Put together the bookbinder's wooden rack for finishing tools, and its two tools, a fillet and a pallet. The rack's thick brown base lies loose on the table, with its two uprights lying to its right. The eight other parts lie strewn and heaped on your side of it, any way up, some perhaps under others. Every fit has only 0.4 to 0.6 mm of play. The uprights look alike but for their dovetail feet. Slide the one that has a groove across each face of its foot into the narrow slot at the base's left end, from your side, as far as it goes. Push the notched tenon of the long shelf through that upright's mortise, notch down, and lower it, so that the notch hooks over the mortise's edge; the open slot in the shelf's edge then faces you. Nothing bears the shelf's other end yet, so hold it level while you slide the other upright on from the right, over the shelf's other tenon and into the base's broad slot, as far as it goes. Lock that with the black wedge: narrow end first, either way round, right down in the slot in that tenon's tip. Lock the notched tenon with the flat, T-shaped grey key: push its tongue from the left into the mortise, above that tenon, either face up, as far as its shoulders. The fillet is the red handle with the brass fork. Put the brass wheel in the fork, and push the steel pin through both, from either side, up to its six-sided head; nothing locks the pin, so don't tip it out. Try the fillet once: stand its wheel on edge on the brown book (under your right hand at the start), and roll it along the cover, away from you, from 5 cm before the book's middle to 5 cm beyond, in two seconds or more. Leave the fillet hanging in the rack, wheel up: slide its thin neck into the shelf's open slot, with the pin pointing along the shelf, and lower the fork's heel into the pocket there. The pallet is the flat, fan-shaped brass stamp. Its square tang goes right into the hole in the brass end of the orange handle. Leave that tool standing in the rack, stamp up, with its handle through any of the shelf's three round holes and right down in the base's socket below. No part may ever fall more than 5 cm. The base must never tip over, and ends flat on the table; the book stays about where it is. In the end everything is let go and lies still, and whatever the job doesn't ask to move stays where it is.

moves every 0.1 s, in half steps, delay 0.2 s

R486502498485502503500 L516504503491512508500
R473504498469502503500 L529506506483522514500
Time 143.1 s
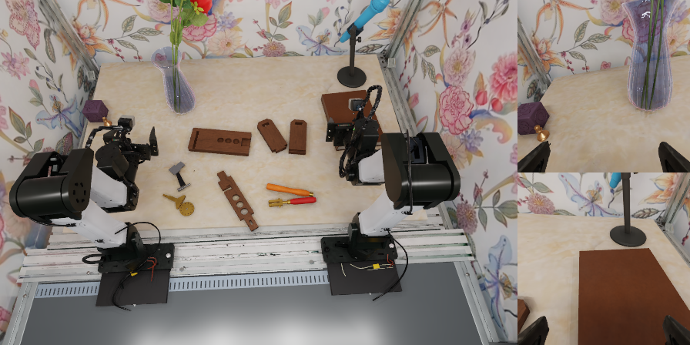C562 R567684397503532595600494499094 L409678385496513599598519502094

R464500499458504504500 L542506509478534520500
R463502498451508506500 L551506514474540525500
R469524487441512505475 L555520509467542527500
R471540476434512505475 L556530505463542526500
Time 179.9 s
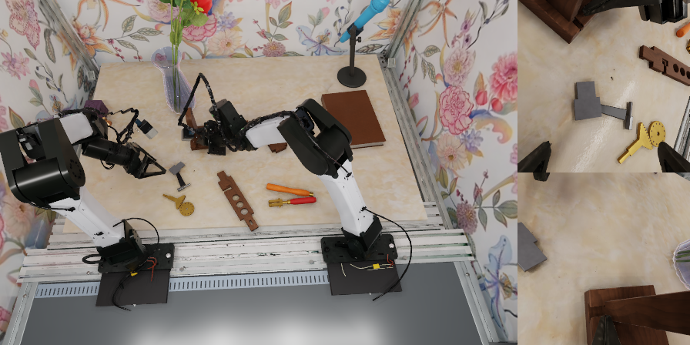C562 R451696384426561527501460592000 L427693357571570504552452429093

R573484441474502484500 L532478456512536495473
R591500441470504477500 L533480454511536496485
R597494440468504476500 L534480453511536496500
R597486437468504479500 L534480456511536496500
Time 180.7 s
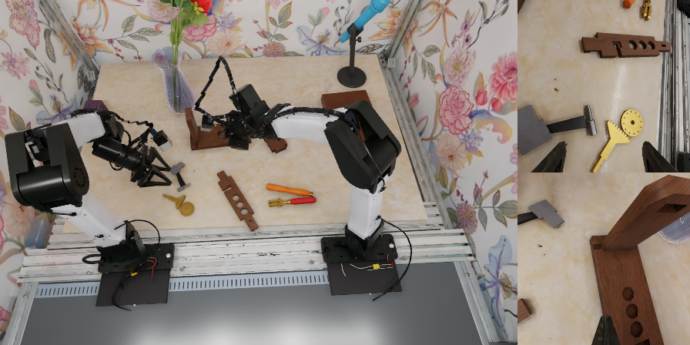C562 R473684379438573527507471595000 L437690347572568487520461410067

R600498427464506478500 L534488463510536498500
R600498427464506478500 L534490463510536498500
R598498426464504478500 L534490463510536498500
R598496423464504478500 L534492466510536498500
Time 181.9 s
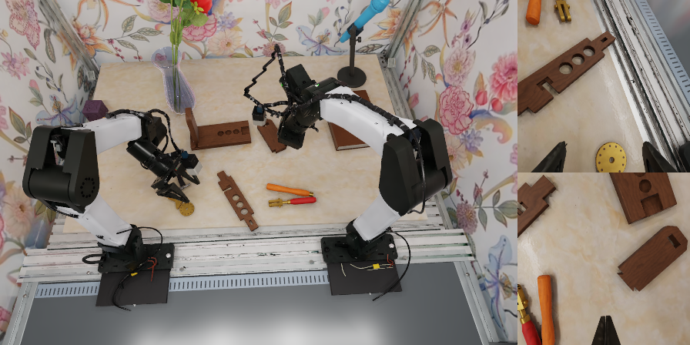C562 R516677369468594514526495596000 L455689334561569460466477409067

R500494453486490501500 L562514500521548497500
R496492458487490503500 L564516504522548495500
R495492459489490504500 L568518510522548495500
R494492464491492505500 L565520510522546495500
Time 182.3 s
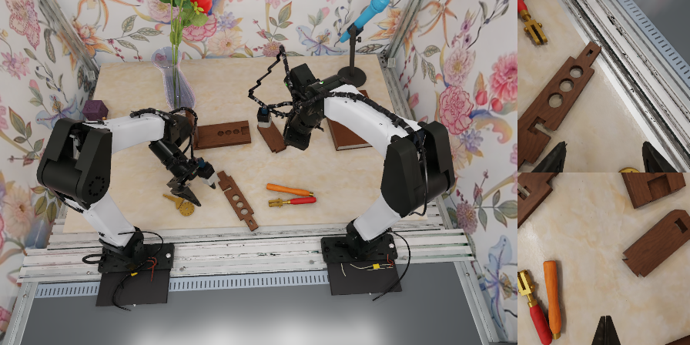C562 R518677367471595511525497597000 L466692332551571451443486419067

R492492472492494506500 L559520510519542495500
R493498481493496505500 L548516511518534497500
R493502489495498503500 L538514514514528499500
R495504493 L529512512511522499500
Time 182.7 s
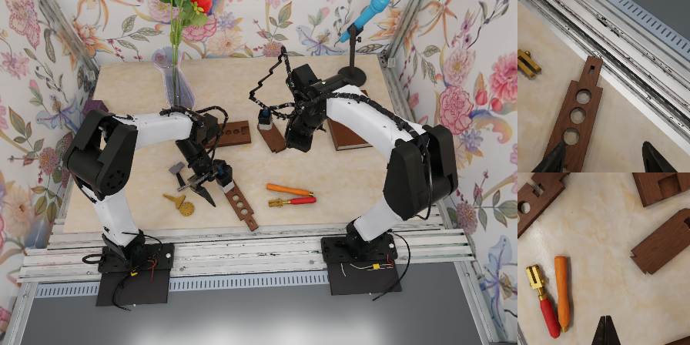C562 R518675364469595507523500597000 L476695333541574447425494434067

R497504497 L524512512510518501500
R500504500 L519510508507516501500
R502504501 L516508508507514501500
R502504501 L516506508507514501500
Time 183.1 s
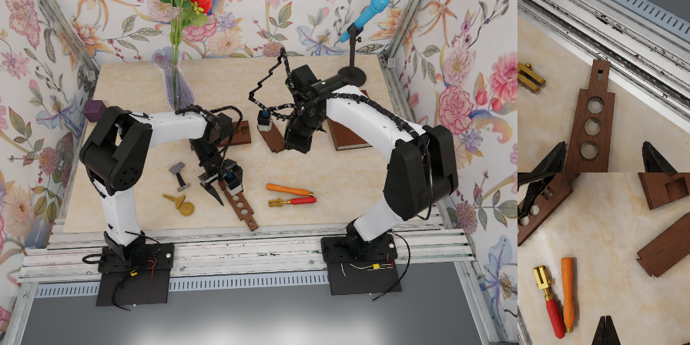C562 R517675363468594506522502597000 L480697334537576446419498441067

R502504501 L515506507506512502500
R502504501 L516506506506512502500
R502504501 L510504503503508503500
R502504501 L503502503503506503500
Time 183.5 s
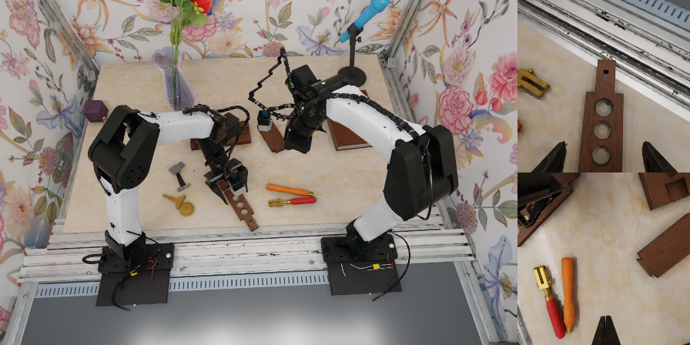C562 R517675363468594506522502597000 L483698335535577446416500446067

R502504501
hold
hold
hold
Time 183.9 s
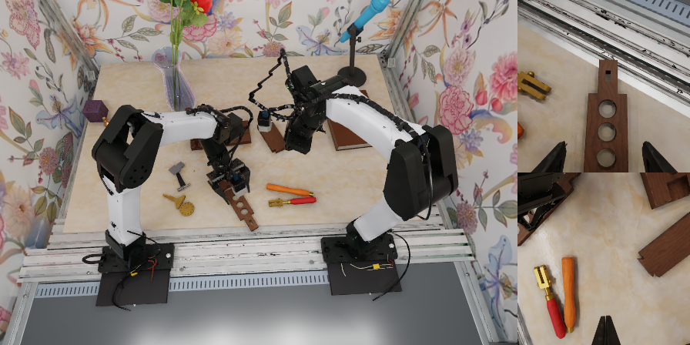C562 R517675362468595505522502597000 L484699335534577446415501448067

hold
hold
L498500496
L498500496
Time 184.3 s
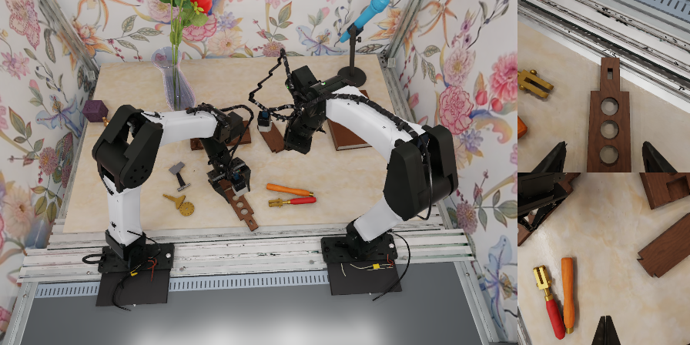C562 R517675363468594506522502597000 L484698336533578447415501448067

hold
hold
hold
hold
